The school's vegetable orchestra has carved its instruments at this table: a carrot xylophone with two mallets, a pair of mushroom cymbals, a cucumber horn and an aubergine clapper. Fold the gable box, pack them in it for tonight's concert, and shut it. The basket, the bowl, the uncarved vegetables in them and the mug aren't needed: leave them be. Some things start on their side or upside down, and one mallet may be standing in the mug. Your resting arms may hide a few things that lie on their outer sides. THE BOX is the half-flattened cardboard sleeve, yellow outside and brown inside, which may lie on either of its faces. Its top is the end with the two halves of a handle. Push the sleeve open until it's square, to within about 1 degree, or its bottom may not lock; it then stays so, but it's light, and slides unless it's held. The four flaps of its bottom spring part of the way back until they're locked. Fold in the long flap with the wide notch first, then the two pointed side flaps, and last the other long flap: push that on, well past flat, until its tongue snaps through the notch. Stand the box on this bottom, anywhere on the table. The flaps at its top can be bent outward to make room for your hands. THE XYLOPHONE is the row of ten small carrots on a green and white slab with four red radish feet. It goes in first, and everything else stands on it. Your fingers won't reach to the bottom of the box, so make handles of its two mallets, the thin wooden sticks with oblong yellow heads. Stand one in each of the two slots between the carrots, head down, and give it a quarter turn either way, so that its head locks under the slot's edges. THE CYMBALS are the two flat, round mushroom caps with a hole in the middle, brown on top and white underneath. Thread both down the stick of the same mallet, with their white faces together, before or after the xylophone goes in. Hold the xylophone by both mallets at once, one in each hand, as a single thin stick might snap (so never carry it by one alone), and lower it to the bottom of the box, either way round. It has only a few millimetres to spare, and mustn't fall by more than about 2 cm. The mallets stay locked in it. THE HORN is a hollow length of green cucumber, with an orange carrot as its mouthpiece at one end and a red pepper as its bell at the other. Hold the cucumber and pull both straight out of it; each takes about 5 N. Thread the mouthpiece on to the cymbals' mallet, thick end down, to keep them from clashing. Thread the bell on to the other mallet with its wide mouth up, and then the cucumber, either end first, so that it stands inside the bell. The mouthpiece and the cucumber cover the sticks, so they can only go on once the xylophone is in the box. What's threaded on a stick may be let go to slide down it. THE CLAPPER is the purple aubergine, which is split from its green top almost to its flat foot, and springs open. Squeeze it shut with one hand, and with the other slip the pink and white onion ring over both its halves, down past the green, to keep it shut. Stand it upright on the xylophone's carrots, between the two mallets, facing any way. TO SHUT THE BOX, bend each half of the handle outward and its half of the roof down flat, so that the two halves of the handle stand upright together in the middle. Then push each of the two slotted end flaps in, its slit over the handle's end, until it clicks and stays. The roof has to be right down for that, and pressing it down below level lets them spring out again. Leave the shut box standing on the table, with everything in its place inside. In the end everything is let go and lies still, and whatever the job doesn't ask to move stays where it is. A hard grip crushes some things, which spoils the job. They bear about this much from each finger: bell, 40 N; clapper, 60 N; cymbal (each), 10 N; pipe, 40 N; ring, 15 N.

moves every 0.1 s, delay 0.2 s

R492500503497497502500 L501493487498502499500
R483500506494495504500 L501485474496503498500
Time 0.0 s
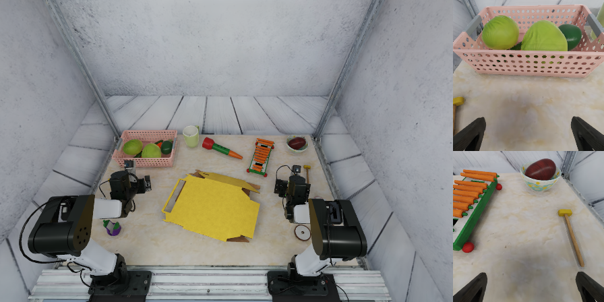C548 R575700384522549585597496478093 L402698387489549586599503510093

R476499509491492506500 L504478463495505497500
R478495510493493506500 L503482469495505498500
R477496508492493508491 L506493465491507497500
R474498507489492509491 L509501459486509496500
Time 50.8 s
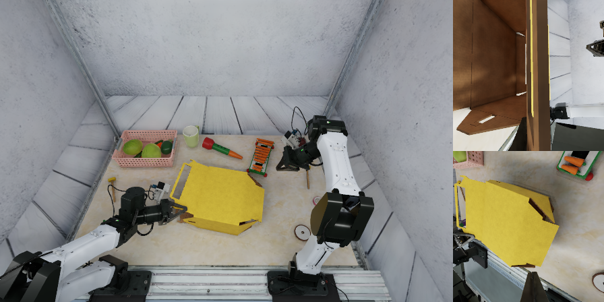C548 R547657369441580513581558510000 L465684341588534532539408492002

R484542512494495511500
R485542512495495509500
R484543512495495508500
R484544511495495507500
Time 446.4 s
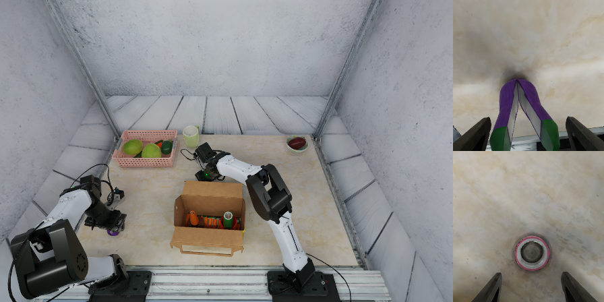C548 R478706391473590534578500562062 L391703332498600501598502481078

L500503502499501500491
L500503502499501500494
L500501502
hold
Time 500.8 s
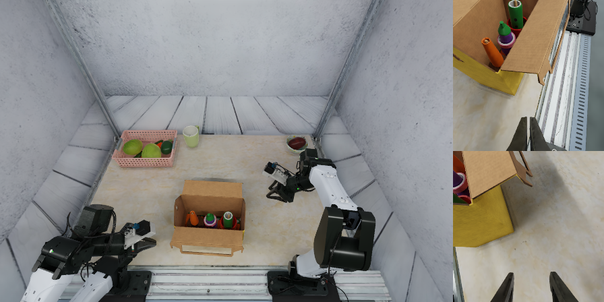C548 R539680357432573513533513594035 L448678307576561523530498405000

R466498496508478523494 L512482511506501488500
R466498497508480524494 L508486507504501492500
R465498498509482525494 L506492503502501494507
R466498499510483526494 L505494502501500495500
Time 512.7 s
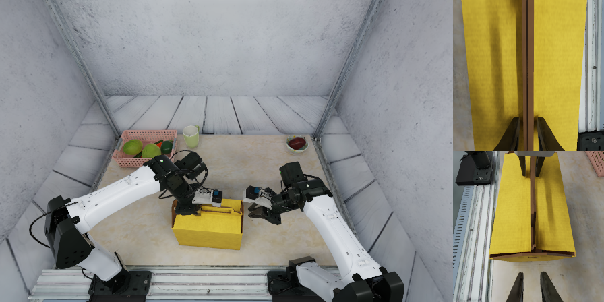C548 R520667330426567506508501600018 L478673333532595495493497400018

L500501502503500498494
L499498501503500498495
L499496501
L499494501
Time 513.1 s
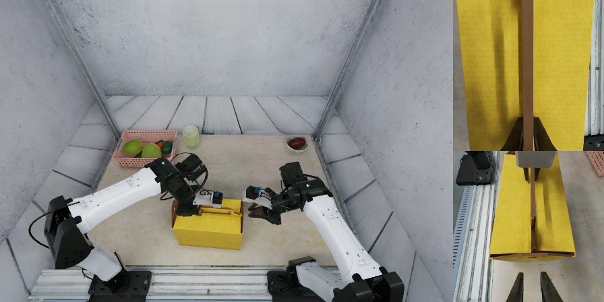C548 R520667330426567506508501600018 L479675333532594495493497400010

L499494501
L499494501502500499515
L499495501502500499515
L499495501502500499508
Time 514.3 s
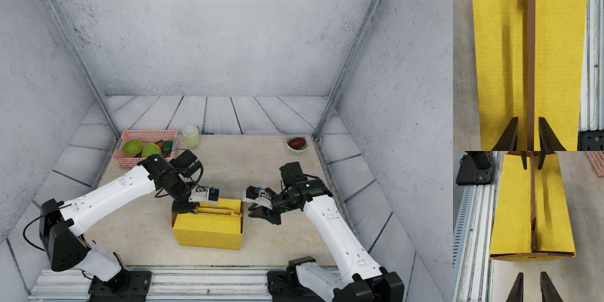C548 R520667330426567506508501600018 L473665336535594500496502400023

L448458467498501485500
L456474469498503483500
L465489474496505482500
L483514488493509482500
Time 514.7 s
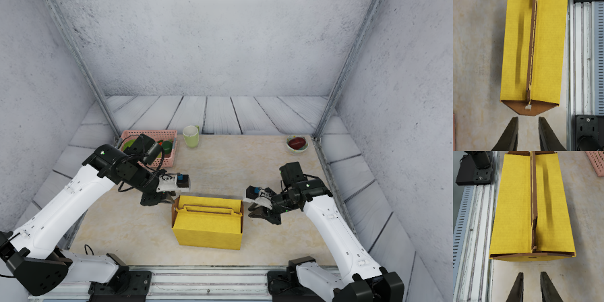C548 R520667330426567506508501600018 L454649332548587509503509400023

L496528499492511482500
L506528503493512483500
L510521509498511484495
L512516512500509485495
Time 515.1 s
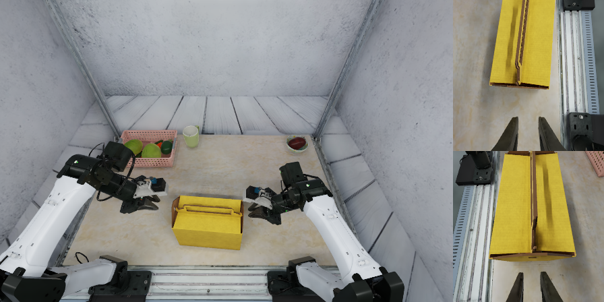C548 R520667330426567506508501600018 L447657330558581500501500400023

L510515511500506486500
L509512510499505488500
L508509509499503489500
L507507507499503491500
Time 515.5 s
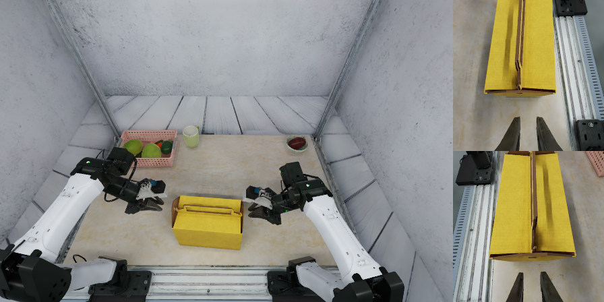C548 R520667330426567506508501600018 L448663333566575497496500400019

L506507505498502491500
L506506505498502492500
L506507505497502492500
L505506504497502492500
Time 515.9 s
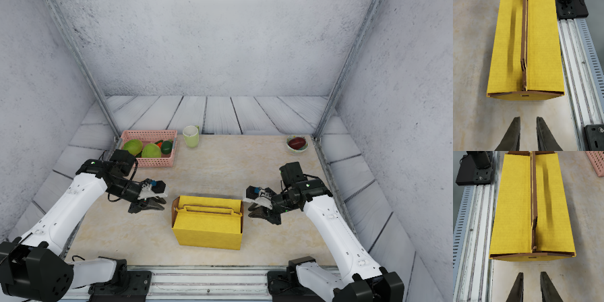C548 R520667330426567506508501600018 L449666335569572497494501400019

L504505503497501493500
L504502501497501494500
L505500500498501495500
L504499500497501495500
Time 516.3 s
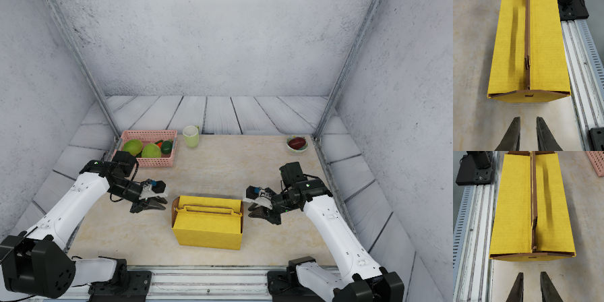C548 R520667330426567506508501600018 L449668336571570496494501400019

L504499499497501495500
L504499498496501496500
L503500498497500497500
L502500498497500498500
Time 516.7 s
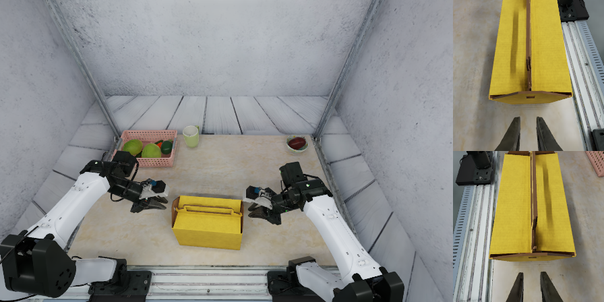C548 R520667330426567506508501600018 L450668337572569496493501400019

L501500498
hold
hold
hold
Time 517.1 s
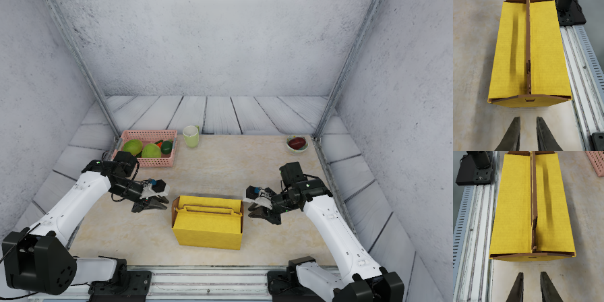C548 R520667330426567506508501600018 L451668336574567494493499400019

hold
hold
hold
hold
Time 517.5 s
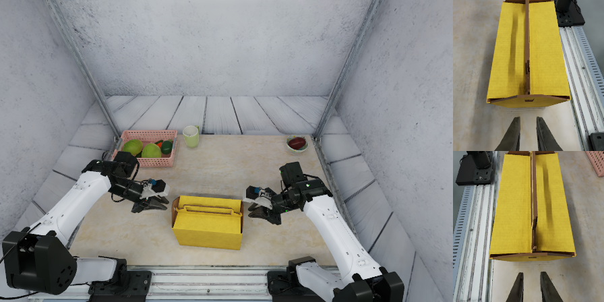C548 R520667330426567506508501600018 L451668336574567494493499400019

L498478500500500501506
L498456500500500501506
L506454500502501507505
L514467494501501514500
L521490489498500522500
L521500492498497527500
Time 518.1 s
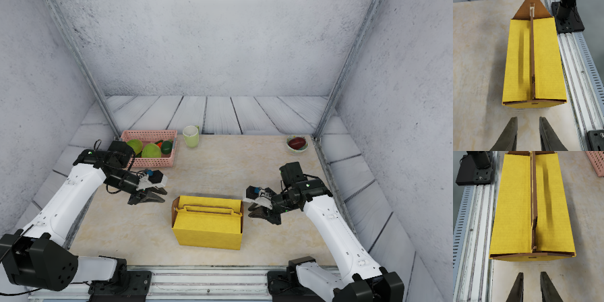C548 R520667330426567506508501600018 L453654337572569495490503401025

L520504500501493529500
L519505505503491530500
L519508508504490528500
L520509509505490525500
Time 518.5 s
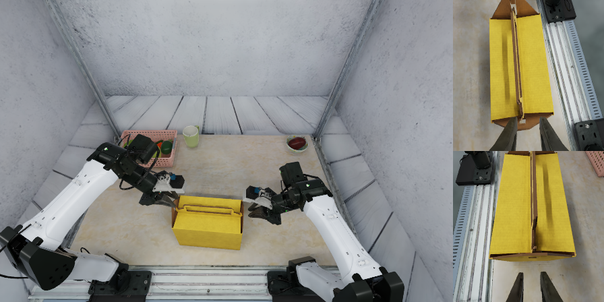C548 R520667330426567506508501600018 L464654331553584489484498401025

L521516510505490518500
L522518510505491511500
L516513511506492506500
L516514512507493502500
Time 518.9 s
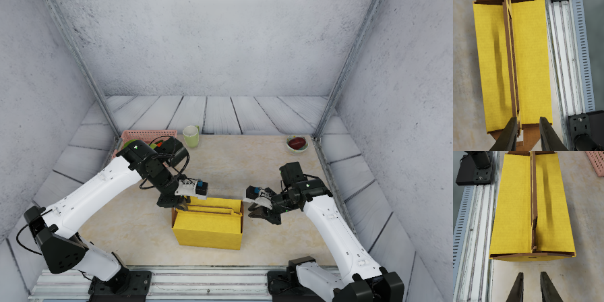C548 R520667330426567506508501600018 L472658330535593489487494401025

L516515512506495501500
L517515511506496501500
L517512511506497500500
L514510510506497500500
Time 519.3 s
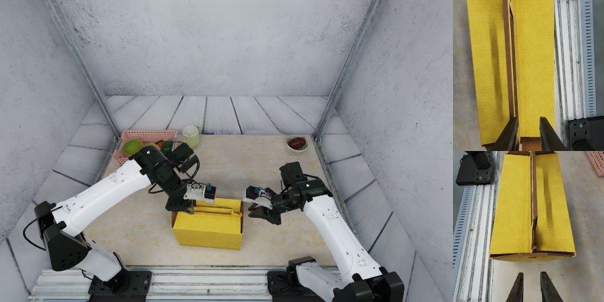C548 R520667330426567506508501600018 L475663330533594491490494401025

L510513509505497501500
L507516508504498501500
L506519507503498502500
L505519507503499502500
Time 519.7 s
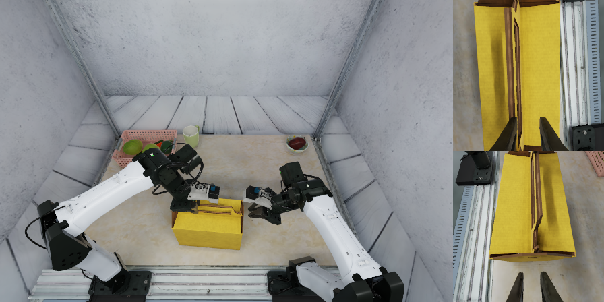C548 R520667330426567506508501600018 L477663331536593494491497400025

L505519507502499503500
L505519507501499504500
L505519507501499504494
L505519507501499504494
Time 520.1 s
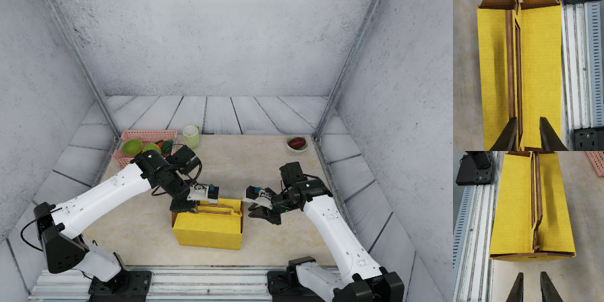C548 R520667330426567506508501600018 L477663331537593496492499400025

L505519506501499504488
L503519504500499505489
L502519503499499506491
L501519501499499506494
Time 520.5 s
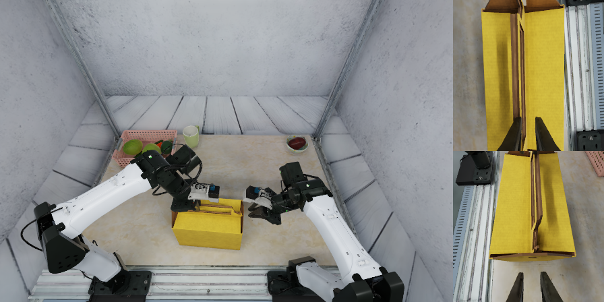C548 R520667330426567506508501600018 L479663333539592498492501400010

L500519500498499506495
L500519498497499506500
L499519497497499506500
L499519497496499506500
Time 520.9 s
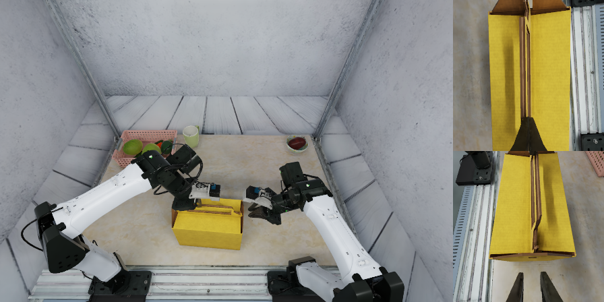C548 R520667330426567506508501600018 L479663334539592500492503400000

L499519497496500506500
L499518497497500506500
L499517496497500506500
L498516497497500506500
L498515497497500506500
L499514496497500506500
L499513497497500506500
L499512497497500506500
L499512497497500506500
L499513497497500506500
L499513497498500505500
L499513497498500505500
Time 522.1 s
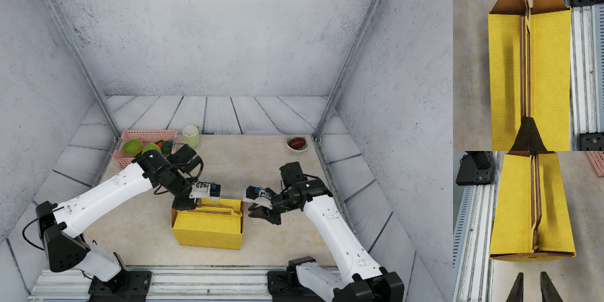C548 R520667330426567506508501600018 L479663334538592499493502400000

L499513497498500505500
L499513497498500505500
L499513497498500505500
L499513497498500505500
L499513497498500505500
L499513497498500505500
L499513497498500505500
L499513497498500505500
L499505497498500505500
L499497497498500505500
L499489497498500505500
L499481497499500504500
L498482498501499502540
L498483501503499500540
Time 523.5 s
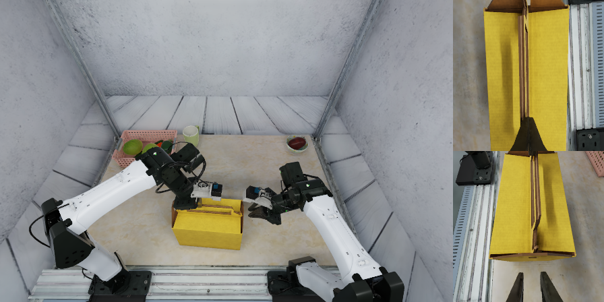C548 R520667330426567506508501600018 L479663333533594494492497400000

L498487501503499499524
L500488503504499498500
L502487505505499498500
L503487505505499497500
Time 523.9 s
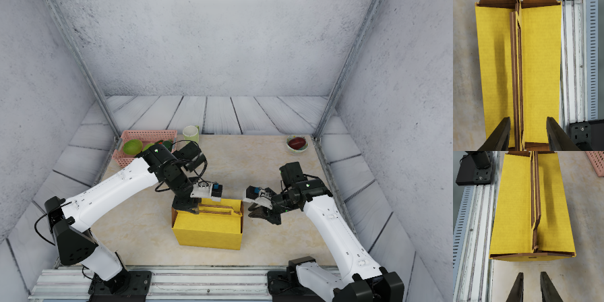C548 R520667330426567506508501600018 L478662331531595492492495400040

L502489505505499498500
L500494503503499499500
L500496502
L500496501
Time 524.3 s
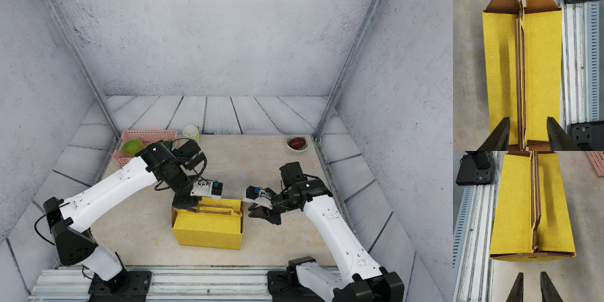C548 R520667330426567506508501600018 L479660332532594495492497400040

L500496501
L500497500
L500497500
L500498500
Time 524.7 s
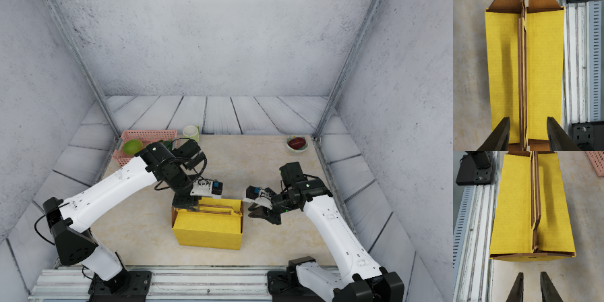C548 R520667330426567506508501600018 L479659333532595496493498400040

hold
hold
hold
hold
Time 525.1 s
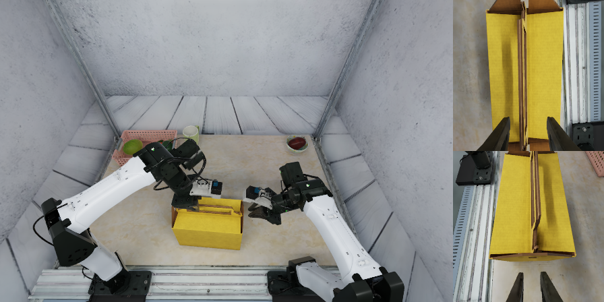C548 R520667330426567506508501600018 L479659333533594497493499400040

L500503503
L500506506500499500500
L500511505
L499517503
L498516502
L498515502
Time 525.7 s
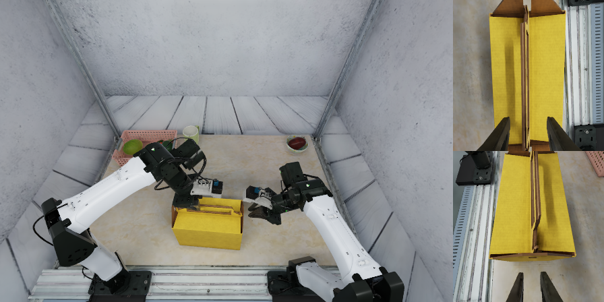C548 R520667330426567506508501600018 L479660333534594497493500400040

L499513503
L498515502
L497512501
L498511502
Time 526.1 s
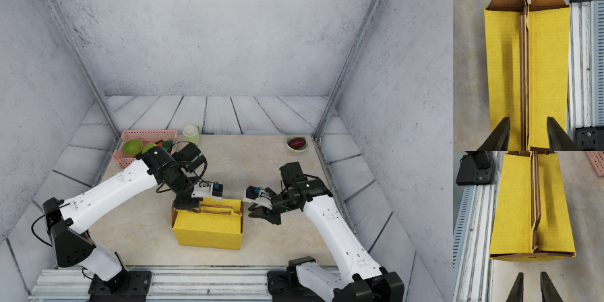C548 R520667330426567506508501600018 L479664333533594497493499400040

L498511501
L497513501
L497512501
L497509501
